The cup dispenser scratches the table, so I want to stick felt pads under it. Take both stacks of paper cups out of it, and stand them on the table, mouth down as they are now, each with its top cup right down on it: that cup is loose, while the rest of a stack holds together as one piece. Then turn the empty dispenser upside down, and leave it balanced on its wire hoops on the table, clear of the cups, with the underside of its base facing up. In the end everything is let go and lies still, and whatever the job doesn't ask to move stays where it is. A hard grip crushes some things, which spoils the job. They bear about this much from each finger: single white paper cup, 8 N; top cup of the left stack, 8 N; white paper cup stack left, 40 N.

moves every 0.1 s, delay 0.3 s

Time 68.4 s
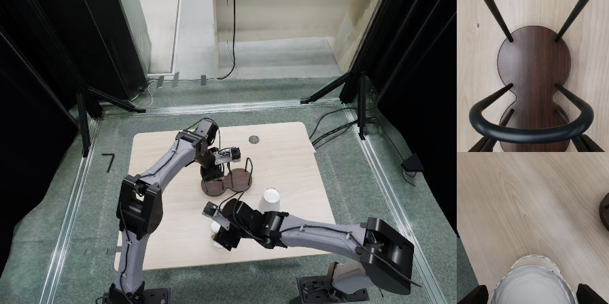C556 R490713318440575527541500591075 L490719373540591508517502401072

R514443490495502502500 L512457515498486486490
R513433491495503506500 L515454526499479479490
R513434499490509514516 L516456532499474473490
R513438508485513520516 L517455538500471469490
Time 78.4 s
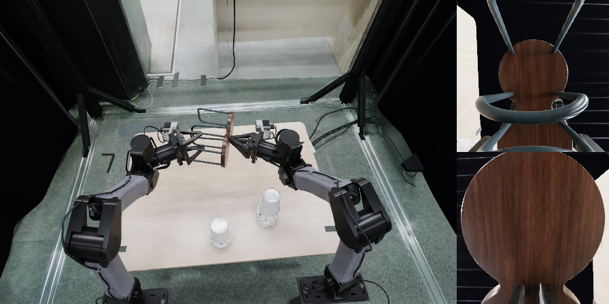C556 R501676379408500540500600501026 L477676378590501543501400500072

R513486489505498501526 L505509499497502501490
R514483489506499501510 L503510500497501501490
R514481489506499502500 L502510500497501501490
R514482490506500502500 L501510501497500501490
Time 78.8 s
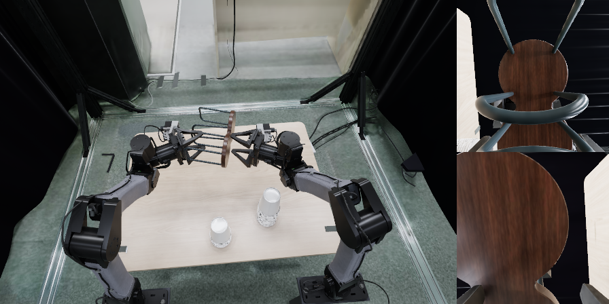C556 R502680378408503538502600497085 L478674378591500541501400498072

R515484491506500501500 L499510503497499501490
R514485493505501501500 L498510504497498501490
R514485494505501501500 L497510505497498501490
R513486495505502501500 L496510505497498501490
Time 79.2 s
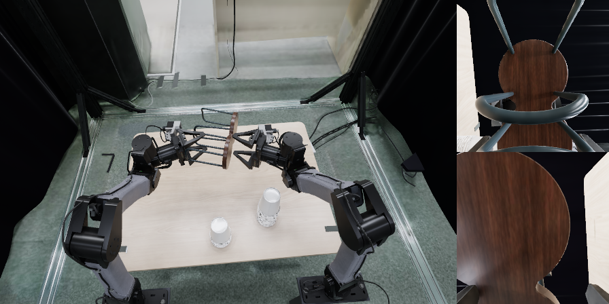C556 R504679376407503538502600497091 L479674376592500539501400498072

R512487495505501501500 L496510506497497501490
R512488495505501501500 L496510506497497501490
R512488496505501501500 L496510506497497501490
R511489497505501501500 L495509507497497501490
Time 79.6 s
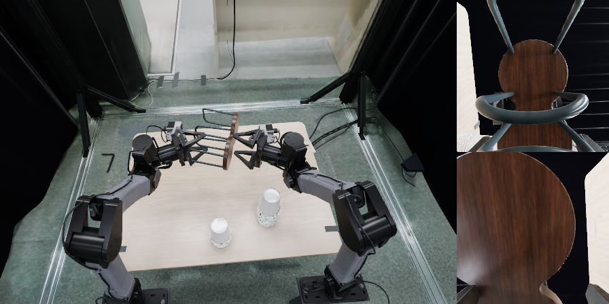C556 R504679376407502537501600498091 L480674376593500537501400498072

R508492499504501501500 L493508509497496500490
R506498502 L491507511498494500490
R504501503 L492505510499494500490
R502501502 L493504508499495500490
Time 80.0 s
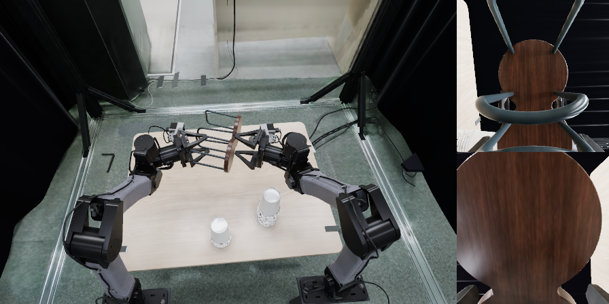C556 R505676374407500537500600500091 L481675375594501535501400499072

L494503508499496500490
R501502501 L494503506499496500490
R500502501 L495503505
R500502501 L497501502
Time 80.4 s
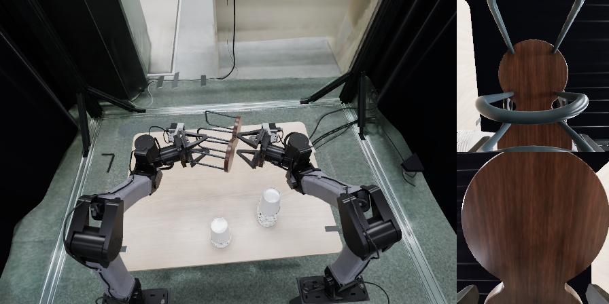C556 R506675374407499537500600502091 L481676375593502536502400500072

hold
R500502501
L501500498
L501500498
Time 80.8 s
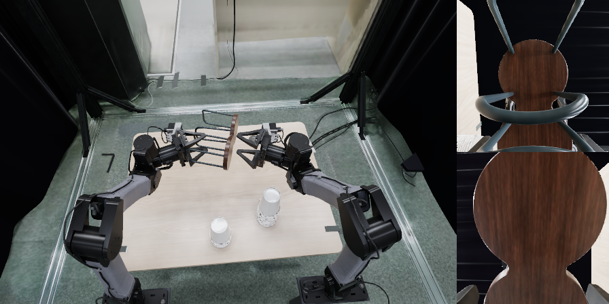C556 R506675374407499537500600502091 L480676377592502539502400501072

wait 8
R499500500499499501500
R498498499499498502500
R498498500499498503500
R498499501499497503500
R498502504497498503500
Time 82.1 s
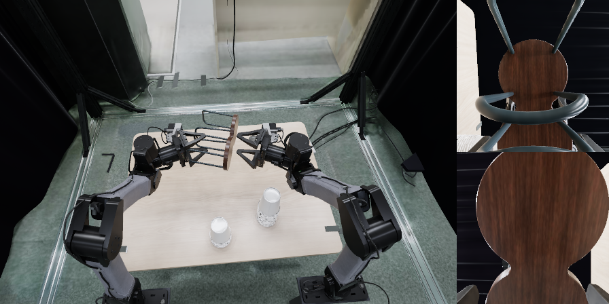C556 R506675374407499537500600503091 L480677377592502539502400501072

R498505507496499503500
R496507510495500502500
R494506511496501502500
R491503512497501501500
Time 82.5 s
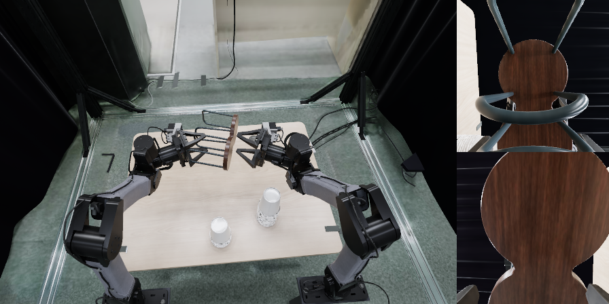C556 R506675374407497537498600503091 L480677377592502539502400501072

R487498512
R486492512
R484491510500500502500
R485492506499499502500
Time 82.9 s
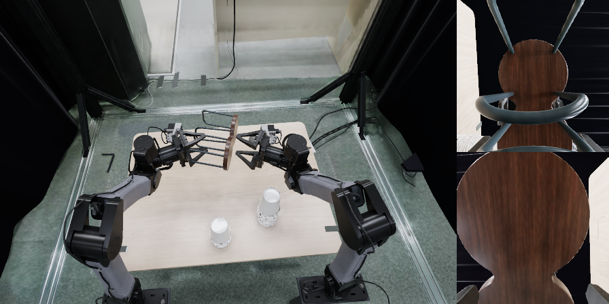C556 R506679376407499537499600500091 L480677377592502539502400501072

R487493506499498502500
R491494505
R492494505
R493495504
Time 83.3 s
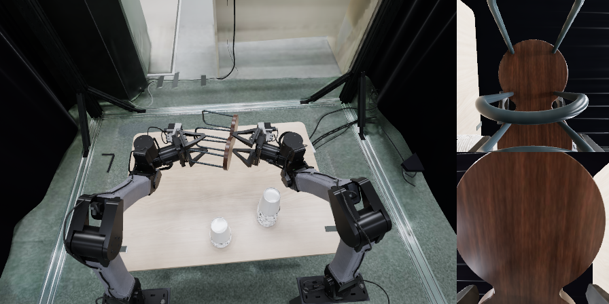C556 R503678377407498537498600501091 L480677377592502539502400501072

R493495504
R493495503
R493494503
R494495502
R496498502
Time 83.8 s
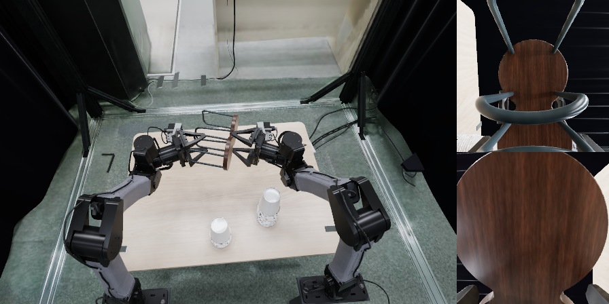C556 R502677378407498536498600501091 L480677377592502539502400501072

R499501502
R500502501
hold
hold
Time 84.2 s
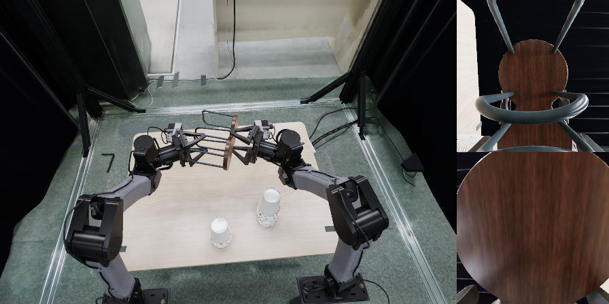C556 R500676378407496535496600501091 L480677377592502539502400501072

hold
R500501500500501500460
R500501500500501500460
R501499501501501500460
R501499501501501499460
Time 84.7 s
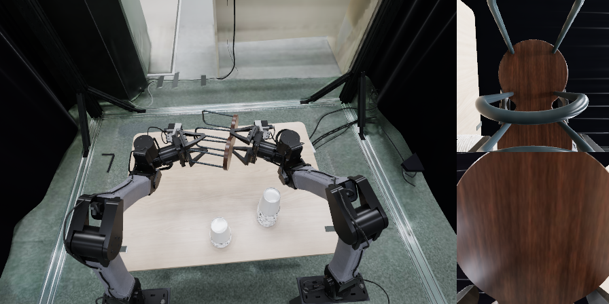C556 R500676378406497535496600500083 L480677377592502540502400501072

R501499501501501499460
R501499501501501500460
hold
hold
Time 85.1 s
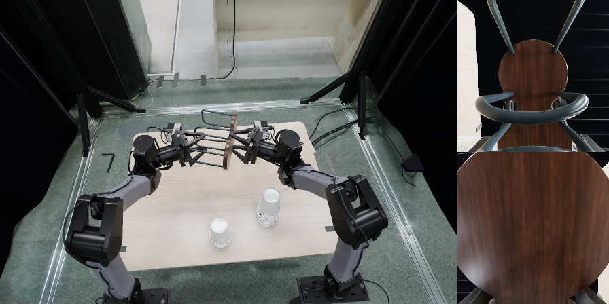C556 R500677378406497535496600499073 L479677377592502540502400501072

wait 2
L500500499500501500521
L500500499500501500521
L500500499500501500519
R501496501 L501503500
R501495501503501501490 L501505501
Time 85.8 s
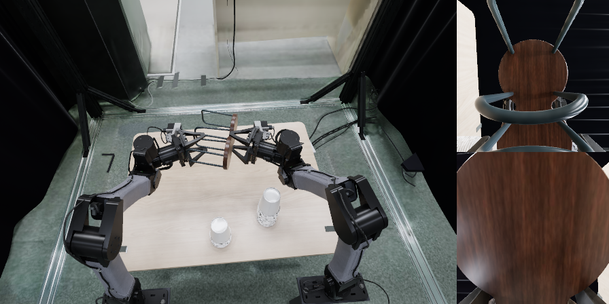C556 R500677378406498535497600498073 L479676377592502540501400501082

R501495501503501501490 L501504501
R502495501503501501490 L501504499500502500500
R501495501 L501503497501503500500
R501494499503500501490 L496504494501504501500
R500494498503499501490 L491507491500504501500
R506500497502499499490 L475510490500501503500
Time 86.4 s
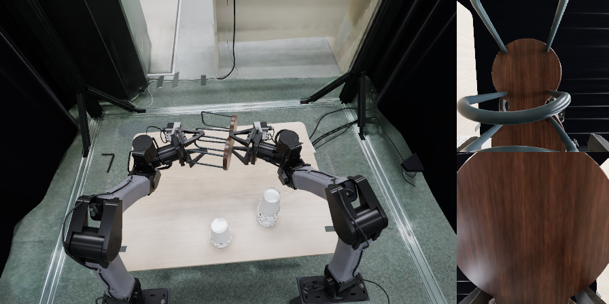C556 R500677378406498535497600497073 L479675377592501540501400500091

R511506494500499497490 L459514491499495504500
R520516499499502491490 L449516498502487510500
R528522507498506485490 L449518504505481516500
R534523523499510476490 L456517508508477523500
